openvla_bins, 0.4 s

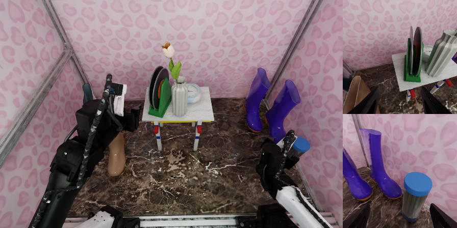R 477 136 766, 74 -38 55, 66 56 -50, 88. L -138 -26 604, 26 -52 81, 96 20 -19, 63. Camera 892, -2 -64 -77

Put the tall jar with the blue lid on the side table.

151 153 163 116 153 154 244 92 153 108 139 121 114 175
